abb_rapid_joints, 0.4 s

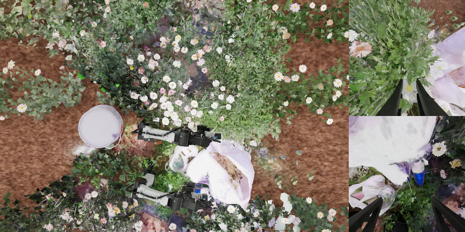R joints -12 79 102 -86 -5 -10, 276 -204 318, 45 0 -89, -1 -100 0, 94. L joints -9 85 107 -65 -18 -3, 376 156 372, 72 21 -66, 11 -98 -18, 24. Camera 126 266 2015, 2 -2 -100, 100 0 2
T_ROB_R: MoveAbsJ [-12.3,78.8,101.5,-86.5,-5.5,-10.5], vmax, fine, tool0;
T_ROB_R: g_MoveTo 94.0;
T_ROB_L: MoveAbsJ [-8.8,85.2,106.7,-65.5,-18.1,-3.0], vmax, fine, tool0;
T_ROB_L: g_MoveTo 23.6;

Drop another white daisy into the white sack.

T_ROB_L: MoveAbsJ [-11.8,92.9,122.7,-74.1,-20.2,-5.0], vmax, fine, tool0;
T_ROB_L: g_MoveTo 22.4;
